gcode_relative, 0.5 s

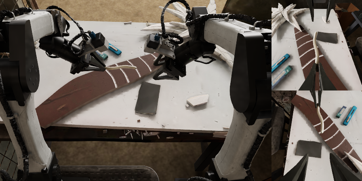R 349 -65 97, 2 67 -74, 100 -6 -2, 53. L 359 112 92, 0 -79 -62, -100 -1 0, 8. Camera -117 4 692, 54 0 -84, 2 -100 2

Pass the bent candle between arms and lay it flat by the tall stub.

T1 G91 G1 X-19.8 Y-59.0 Z-10.8 A-11.3 B0.1 C7.7 S54.0
T2 G91 G1 X22.1 Y45.0 Z-0.8 A-0.1 B0.0 C12.4 S0.0
